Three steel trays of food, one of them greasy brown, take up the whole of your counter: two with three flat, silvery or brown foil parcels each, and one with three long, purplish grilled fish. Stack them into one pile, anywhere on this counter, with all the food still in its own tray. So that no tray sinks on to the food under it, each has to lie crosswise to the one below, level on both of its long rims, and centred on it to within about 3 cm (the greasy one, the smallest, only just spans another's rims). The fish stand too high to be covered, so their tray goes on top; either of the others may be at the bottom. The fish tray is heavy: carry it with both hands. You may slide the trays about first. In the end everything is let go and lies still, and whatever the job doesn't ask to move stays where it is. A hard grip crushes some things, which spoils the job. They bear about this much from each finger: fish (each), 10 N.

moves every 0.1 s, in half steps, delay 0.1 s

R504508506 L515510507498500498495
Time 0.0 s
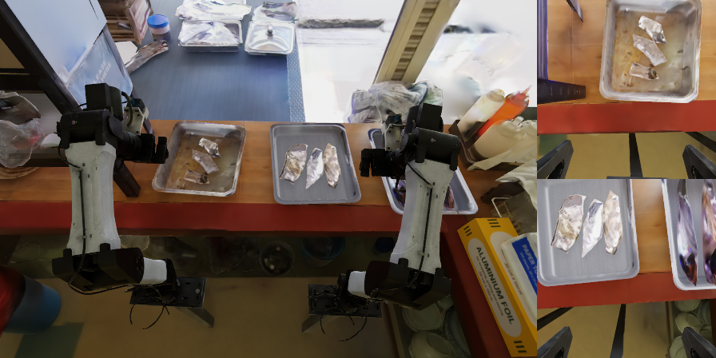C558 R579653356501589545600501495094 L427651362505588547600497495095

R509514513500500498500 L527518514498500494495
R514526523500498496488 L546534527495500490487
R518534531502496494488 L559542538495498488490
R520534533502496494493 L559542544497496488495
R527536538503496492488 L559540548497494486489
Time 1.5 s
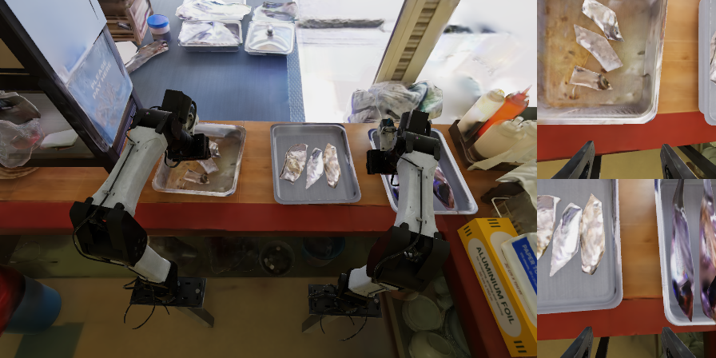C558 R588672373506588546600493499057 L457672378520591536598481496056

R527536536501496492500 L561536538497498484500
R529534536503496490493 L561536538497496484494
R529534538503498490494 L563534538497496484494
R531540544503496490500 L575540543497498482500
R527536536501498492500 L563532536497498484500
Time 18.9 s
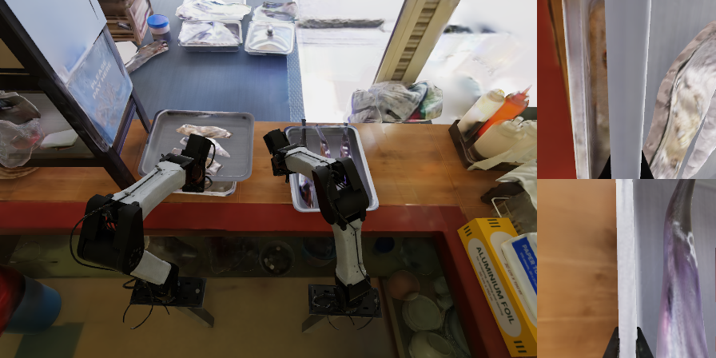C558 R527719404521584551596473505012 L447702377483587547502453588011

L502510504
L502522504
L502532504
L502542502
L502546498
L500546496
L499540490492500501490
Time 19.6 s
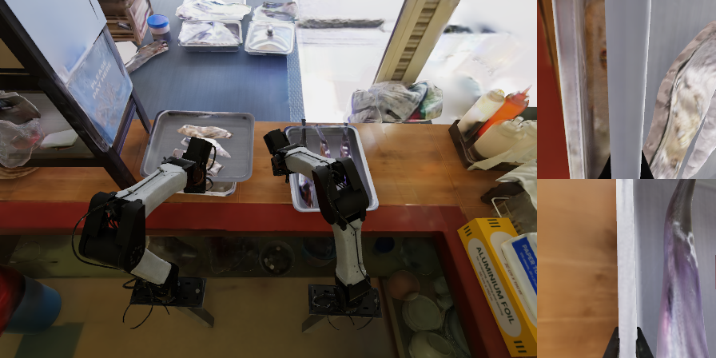C558 R527719404521584551596474505012 L447705378484586548502451587011

L499534486492500501490
L499530484490500501490
L499526486492500501490
L499530482488500501490
L498534478486502501490
L498538474484502501490
L498542470482502503490
L498542470482502503490
L498542470482502503490
L498540470482502503490
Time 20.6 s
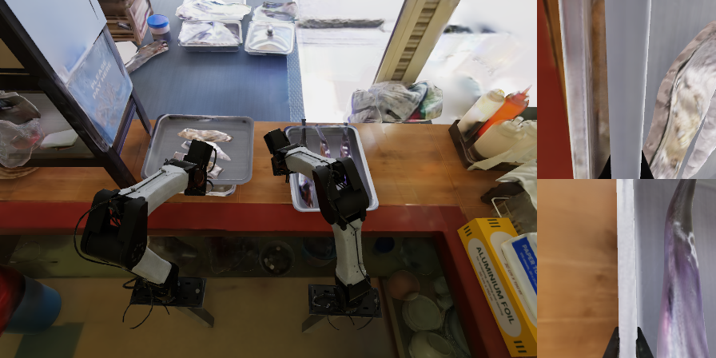C558 R527719404520584551596474505012 L447708377483587547501453588011

L498540470482502503490
L496538468482504503490
L496538468482504503490
L496538468482504503490
L496536468482502503490
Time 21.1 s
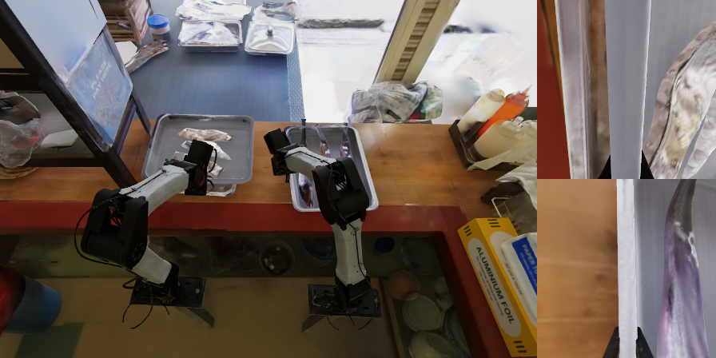C558 R527719404520584551596474505012 L447708378484586548501452588011

L494536468482502503490
L494536466480502503490
L494536466480502503490
R504502498500500496490 L498520478488502501490
R508506495498502496490 L501504488494502498490
R508506495498502496522 L501506488494502498526
R508504495498502496522 L501506488494502498526
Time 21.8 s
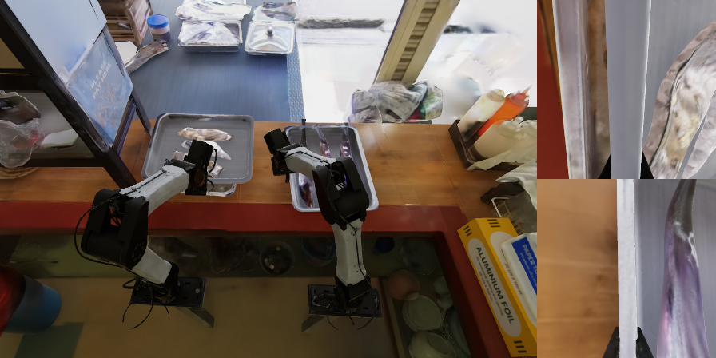C558 R527719404519584551597475505014 L447708378484586549501451587013

R512506493497502492517 L501508484492502499519
R530518476491504483500 L502520466482504497500
R536524469488506479500 L501520464480504497500
R536524469488506479500 L501522462480504497500
R530512470489504481500 L501506456480504497500
R526500470489504481500 L500490448480504499500
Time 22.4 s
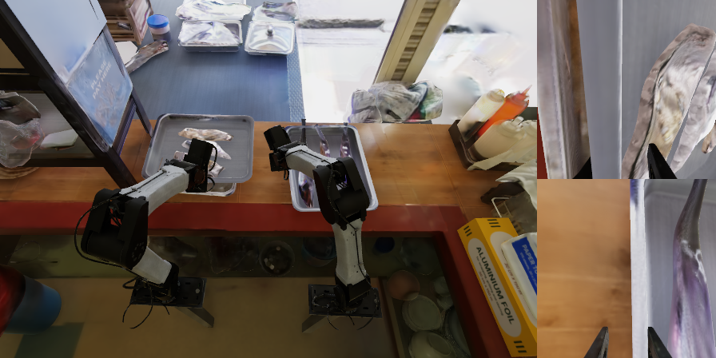C558 R524716407513583554598481506033 L447706381483583553500446584035

R516472471489504485500 L497456434482502501500
R504442476493504486500 L497424426484500501500
R499406484497504490500 L509400427486506505500
R503384484499504492500 L515392427485510511500
R533386482500504498500 L530420446485518519500
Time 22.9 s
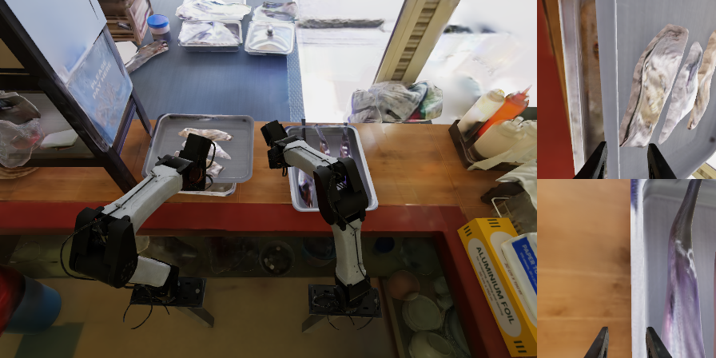C558 R521708407514584552598479506033 L451689375487582556503444583036

R565398477500504502500 L538450463484522525500
R578426474496504502500 L532480474482520527500
R591444480496502502500 L533488486482524531500
R593458477494500502500 L536484494486526533500
R580466472492498503500 L536480495488526531500
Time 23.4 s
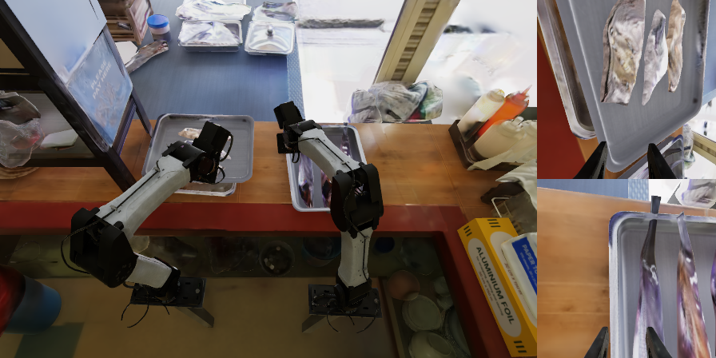C558 R530692408509582556599487503033 L462679376489580559519444581036

R578458474494496504500 L538476499490528531500
R579454476494496506500 L538478501490530533500
R572460475494496504500 L534484500490530533500
R579464476496496506505 L538494501490530535500
R581464478497494508505 L540500503493532537500
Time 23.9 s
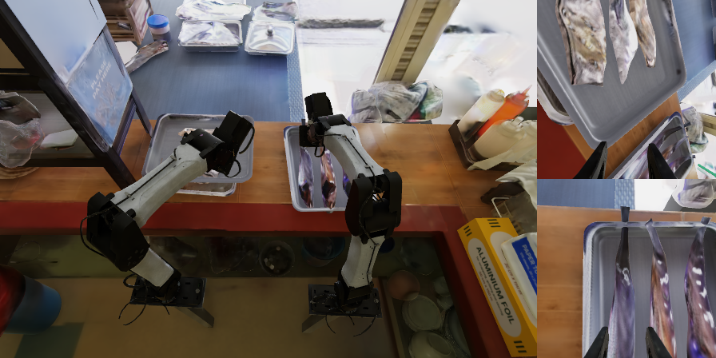C558 R546683409503582557600496501035 L476671381492576564541444572036

R577466479499494508500 L536504503492530535500
R583476480499494510500 L538512505494530534500
R579484480499494512500 L543514511496532534500
R571492481499492512500 L543516513496530532500
R573506483501494512500 L547524517498532532500
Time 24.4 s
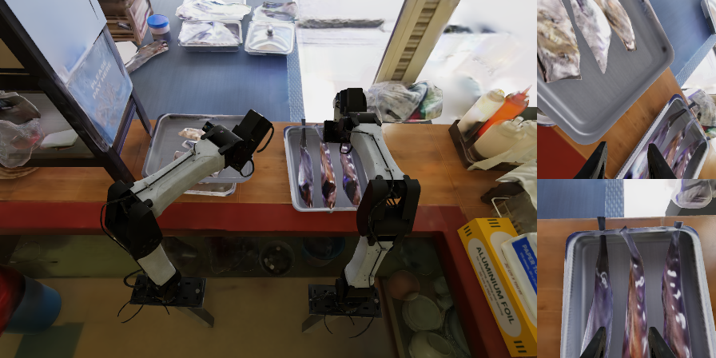C558 R561679409496581559600505501037 L487671385494574566559449563036

R571518483501492514500 L549532519500532532500
R563522484501492512500 L545534517500530530500
R561530488503492512500 L552542520500532530500
R556542492503492512500 L554548522502532528500
R552554492501492512500 L554550522502532528500
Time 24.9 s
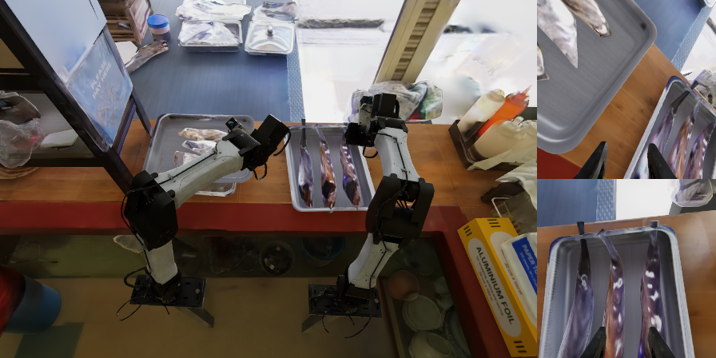C558 R576681409488578561599515501037 L498677389497572569576456548036

R554562494499494512500 L554558522502532528500
R554570494499494512500 L554564522502532528500
R552576492497494512500 L554570522502532528500
R533560492497494508500 L535554514502524524500
R534558494497494508500 L537556511502524524500
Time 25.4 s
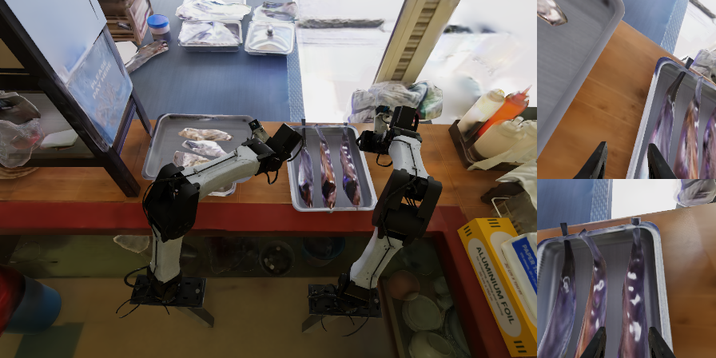C558 R590690410481574564597524501037 L512688395504569572588464530036

R535556492499494508500 L537558513502524524500
R539562491497494510500 L539568513500526526500
R537562487495496510500 L535568512498524526500
R529556486495496508500 L531554508498520522500
R519544489496494506500 L527538508499518518500
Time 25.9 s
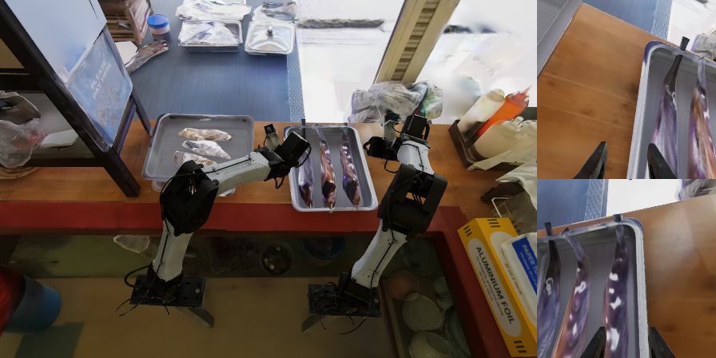C558 R597696411477572565596529502037 L518696398507567574594471518036

R513538489496494506500 L524528506499516514500
R513538487494496504500 L520528503497514514500
R513536487494496504500 L516528501497512512500
R511532487494498504500 L514530499495512512500
R511530487494498504500 L514532497495512512500
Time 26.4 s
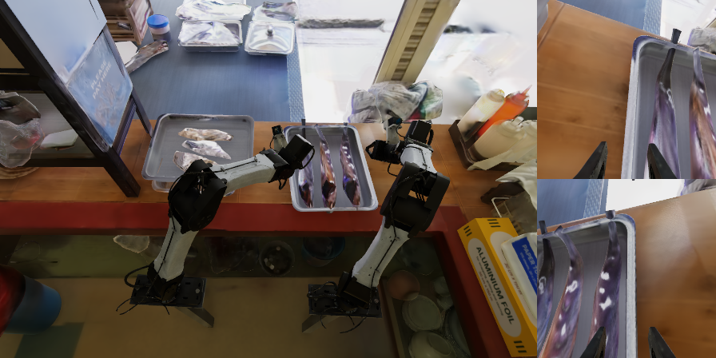C558 R600700411474570566595531504037 L523699401509565575596474511036

R511528487494498504500 L514534497493510513500
R511528487494498502500 L514534497493510513500
R507524489494498502500 L510528495493508511500
R505520490494498500500 L505524492493508511500
R503518490494498500500 L503522492493506509500
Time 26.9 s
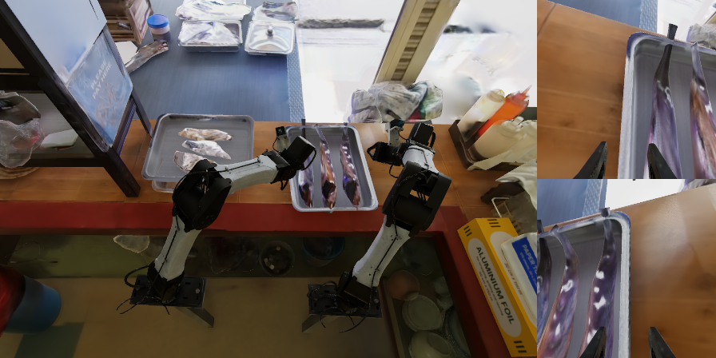C558 R601702411473570566594533504037 L524701402510565576597476508036

R503518490494498500500 L503522492493506509500
R503518490494498500500 L501522490491506509500
R503518490494498500500 L501522490491506509500
R503516490494498502500 L499522490491504509500
R499510490494500502500 L497520490493504509500
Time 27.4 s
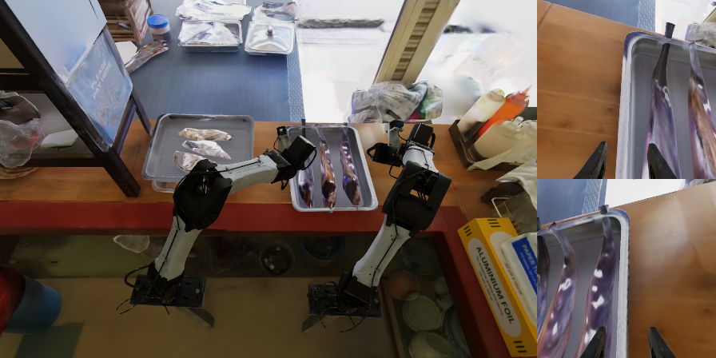C558 R602703410472570565594533505037 L525702402511565575597477507036

R497504492 L495514492494502506500
R496502496 L496506494
hold
hold
hold
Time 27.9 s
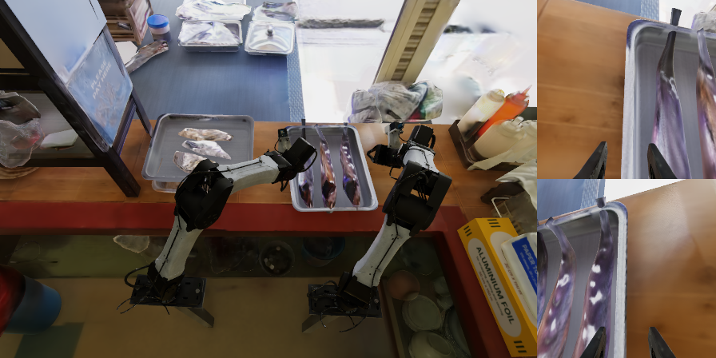C558 R602704409472571564594534504037 L525704400509568573598480506036

hold
R496508500 L500508504
R492518501 L502520504
R488534499 L504536506
R484548497 L504548506
R480554495 L502550504
R482540501 L500540502
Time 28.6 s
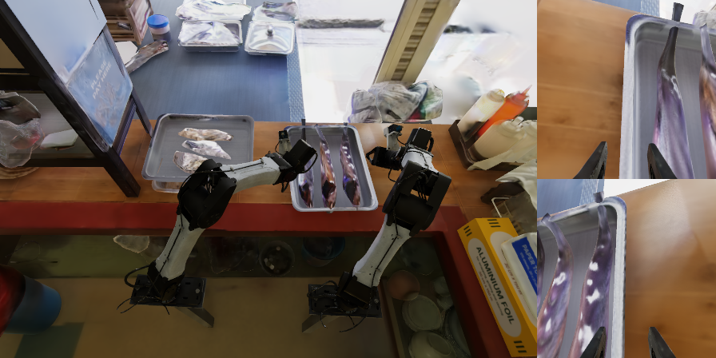C558 R601707409472571564594534504037 L526708401509568573598480506036

R486534503500502500496 L502532502
R488532503 L504528502
R488536499 L504530500
R486540499 L502532498
R486540497 L502532498
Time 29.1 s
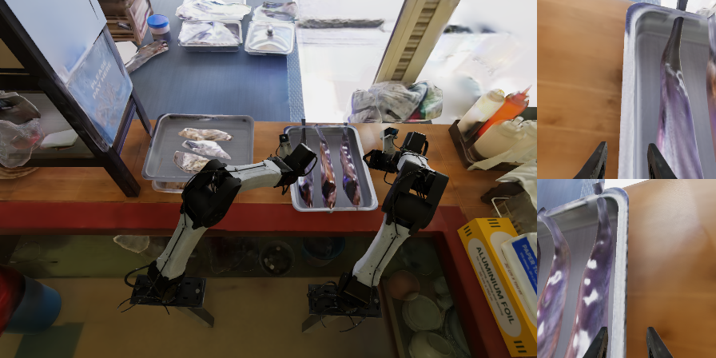C558 R599712409471570565594534505034 L527713402510568573598480506036

R486538497 L500532498
R488536497 L500530498
R490528497 L498524498
R492524497 L496520498
R492522497 L496516498
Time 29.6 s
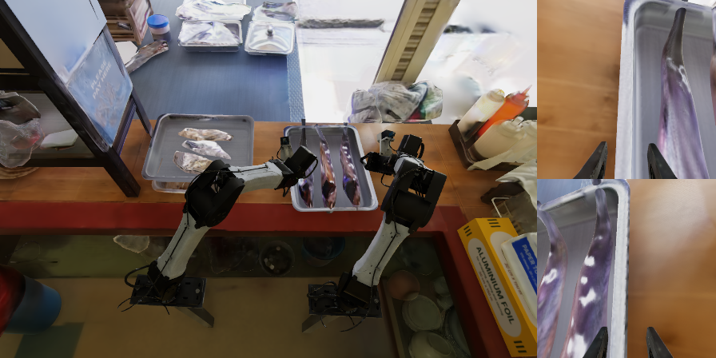C558 R598714409471570565594534505034 L528715402510568573598480505036

R492522497 L496516496
R492522495 L494516496
R494520494 L494516496
R498512496 L494514498
R502504500 L496508500
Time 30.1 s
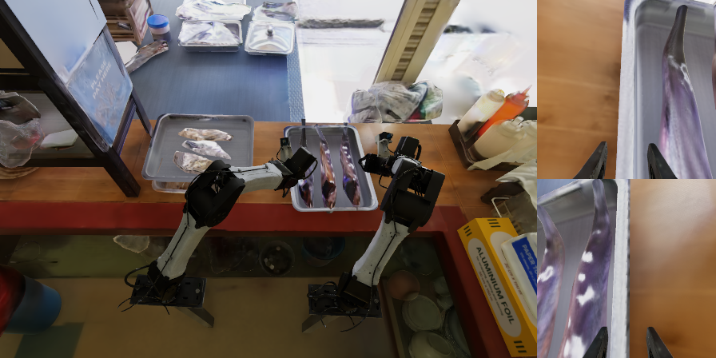C558 R597717409472571564594534504034 L527716401510568573598480505036

hold
hold
hold
hold
R498500500500498500466 L498498500502498500464
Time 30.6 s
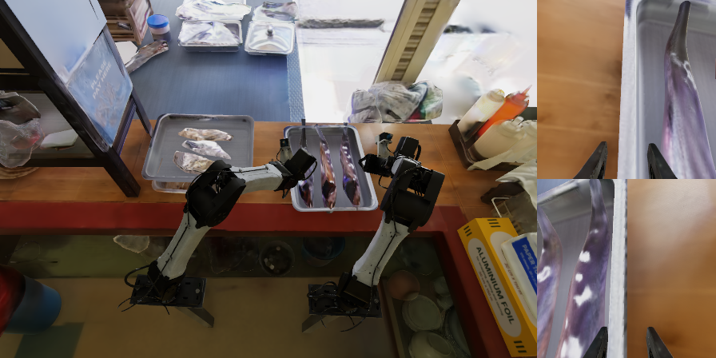C558 R597717409472571564594534503034 L527717401510568573598480505036

R498500500500498500466 L498498500502498500464
R510502497498502496487 L500498500500500500487
R512504497498504496488 L496498500500500502488
R510502497498502496488 L496498500500500502488
R508502497498502496488 L496498500500500502488
R508488497 L496484500
R508474499 L498470500
R506442498 L498440500
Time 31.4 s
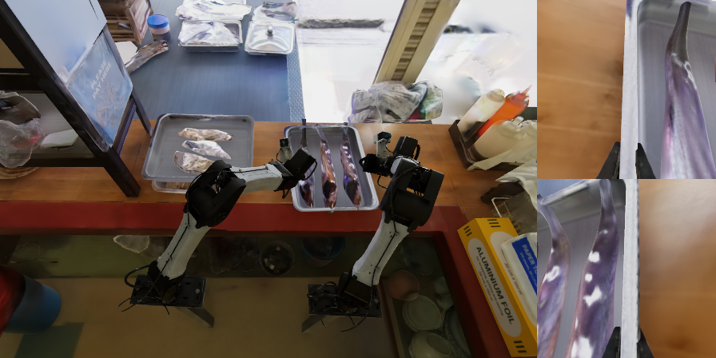C558 R595716409470570564593535505013 L528717401510568573598479506013

R504412498 L498410500
R502380500 L496378500
R500350506508500497490 L492350503
R499356510516498497490 L490362505506500502490
R497328518524498496490 L491342511512500499490
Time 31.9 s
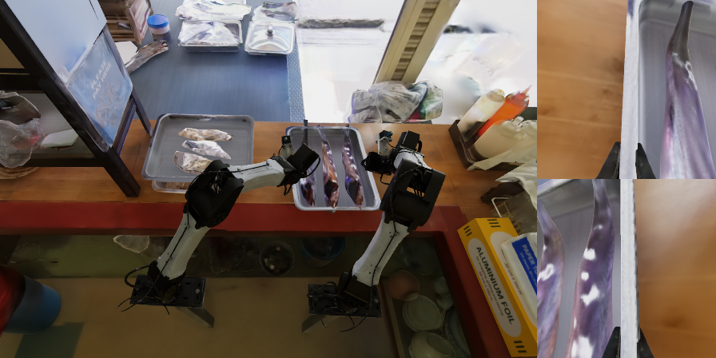C558 R596714406471578555593536499013 L528713399509573568598481506013

R500338526530496496490 L493354517516498497490
R500344532534496496490 L493364521520498497490
R500356534536496494490 L494378523522498496490
R498334532536496494490 L493354521522498496490
R498336534536496494490 L494356523524498496490
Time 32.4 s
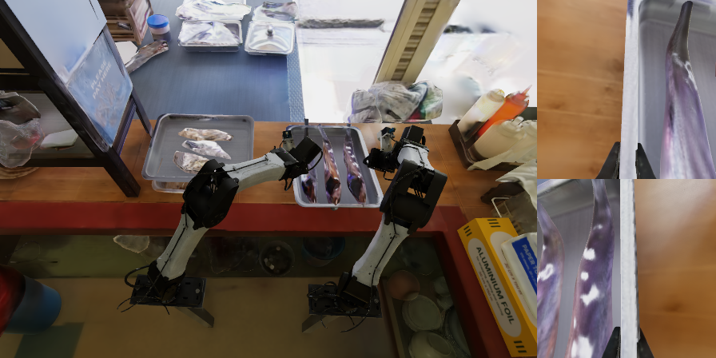C558 R596710404471580552593536496013 L528708398509576565598483507013

R501338538538496493490 L494360524526498496490
R501352536540496493490 L492376525526498494490
R498334532538496495490 L488354523524498496490
R498338532538496495490 L488356523524498496490
R498340534540496495490 L490360523526498496490
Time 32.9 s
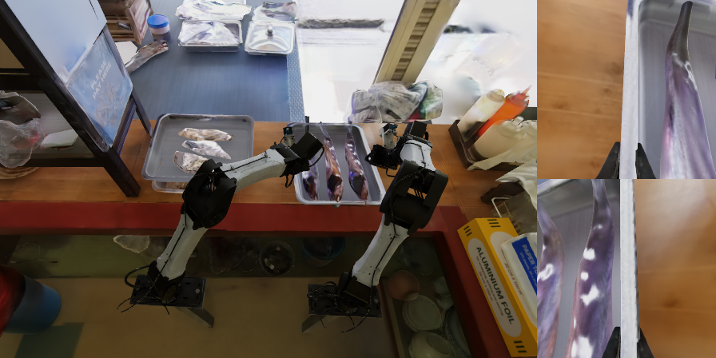C558 R597704404471581551593536496013 L529703398509576564598482507013

R496354534540496495490 L489376521526498496490
R494336532538496495490 L487354521524498496490
R494336532538496495490 L487354521524498496490
R496340532540496495490 L487360521526498496490
R498360532540496495490 L489380521526498496490
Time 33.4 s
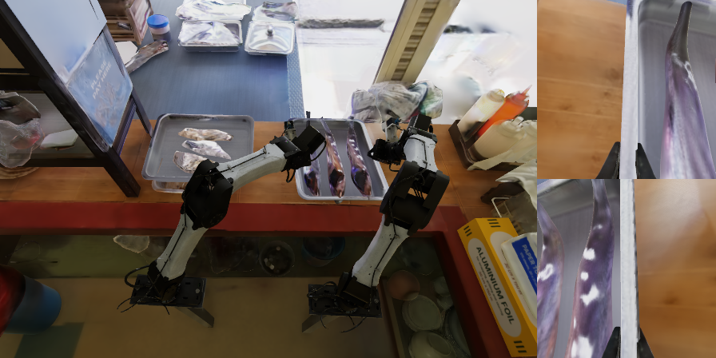C558 R597698405471581551593536496013 L529697399509576564598482507013

R496370528538496495490 L487390519524498496490
R494372528538496495490 L485390519524498496490
R494372530538496495490 L487390519524498496490
R496376528538496495490 L487394517524498496490
R496390528536496495490 L491408515522498496490
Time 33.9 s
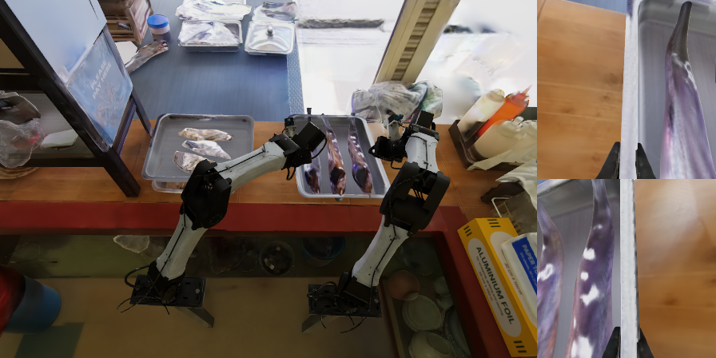C558 R597694406471579554593536497013 L529692399510574566598482506013

R498420522528496496490 L493438509514498497490
R501458518520496495490 L496474504506498498490
R505492516510498495490 L500508502
R505508512504498496490 L502524500494500498490
R507510510 L502524498494500498490
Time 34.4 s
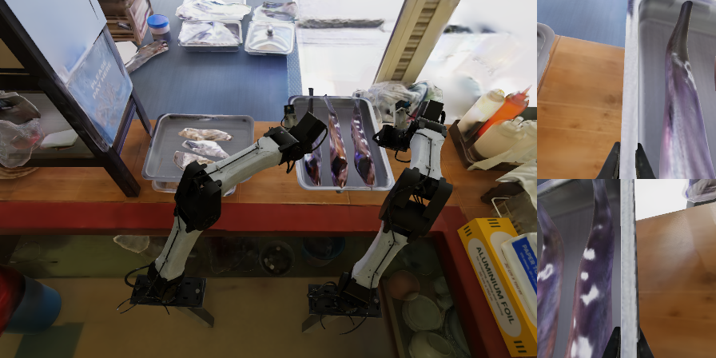C558 R596680408471572563593536502013 L528679401510566574598480504013

R507510510 L504524498494500498490
R507510508 L502524498494500498490
R505512508 L502524498494500500490
R504514504 L502524498494502500490
R502514502 L502522498494502502490
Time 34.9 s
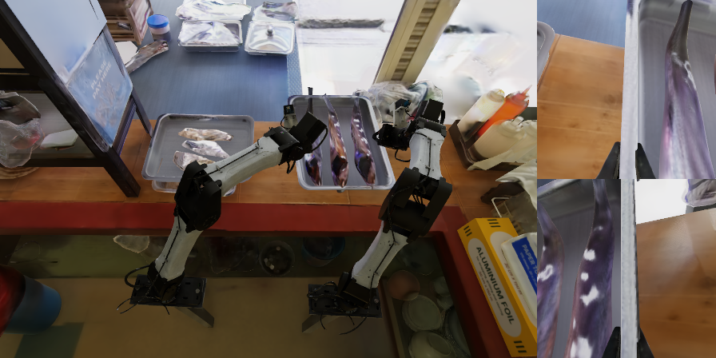C558 R596680409472571564594534504013 L528679401510566574598479505013

R502516500 L502522498494502502490
R502516500 L500520498494502502490
R502516500 L500520498494502502490
R502514498 L502518496494502504490
R502510498 L500514498
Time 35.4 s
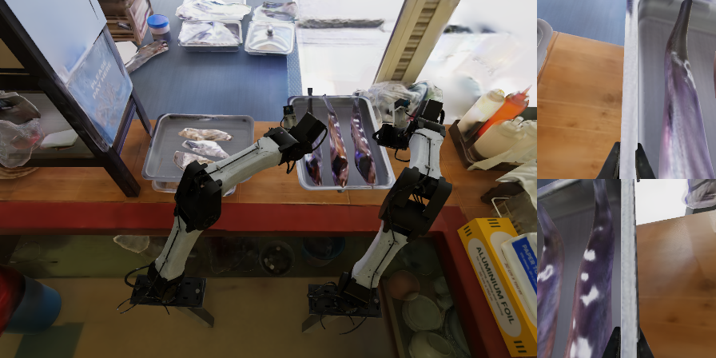C558 R596680409472571564594534504013 L528680401511567573597478505013

R502504496 L500508498
hold
R500496498
R500494498
R484496499 L484500501500500502490
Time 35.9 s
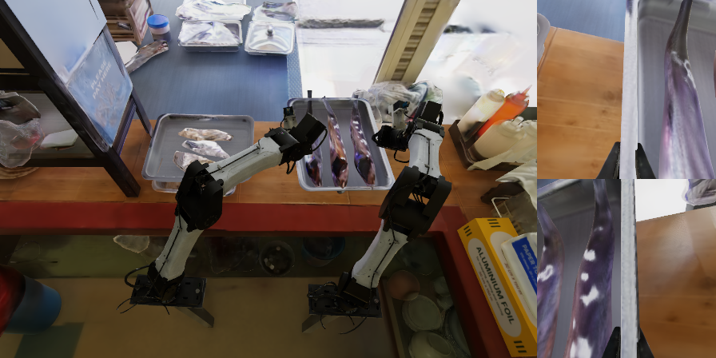C558 R596682409472572563594534504013 L528682401511568572598479506013

R470500502 L470500504500500500490
R442500506500500500490 L442502504
R420488508 L414492506502498498490
R424470507506500500490 L420474506506498500490
R424452507510502501490 L418456510512500499490
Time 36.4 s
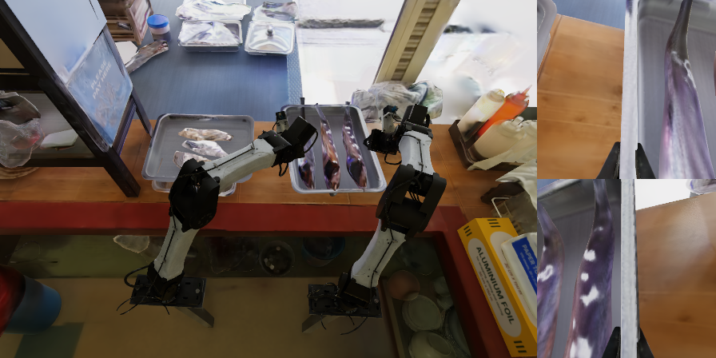C558 R589689410471575559594534503013 L521688401510572569598479508013

R426440505514502497490 L423452511516500497490
R418440504514502497490 L416456510516502495490
R444446502512504497490 L436456508514502497490
R440452504510504499490 L433460513512502497490
R432454503510502497490 L431464513512502497490
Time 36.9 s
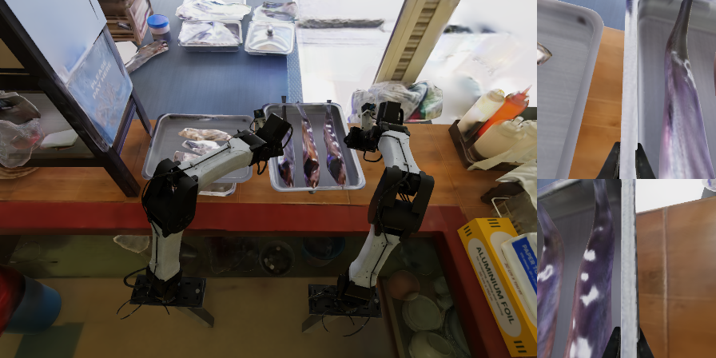C558 R572688412469574559594535505013 L504686402508572569598480509013

R420456502510502497490 L418468510512502495490
R440454500510504497490 L434464509512502497490
R438450502512504499490 L433460511514502497490
R436448504514504497490 L431460513516502495490
R424450503512504497490 L419466512516502495490
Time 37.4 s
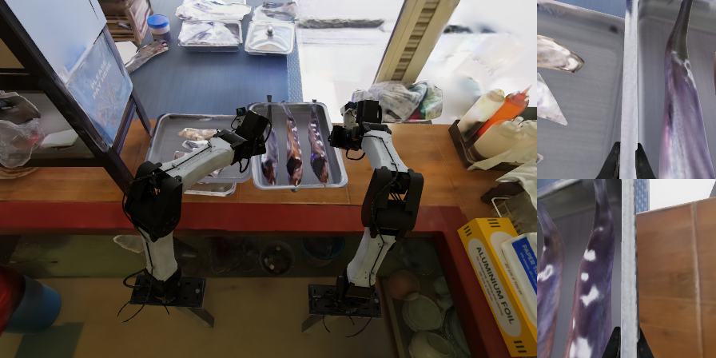C558 R559689413469575558594535505013 L492687403508573568598480509013

R442452502512504497490 L437464510514502497490
R442452504512504499490 L435462513516502497490
R436452506514504497490 L433464515516502497490
R424454505512504497490 L421468514516502495490
R442454506512504499490 L437464512516500497490
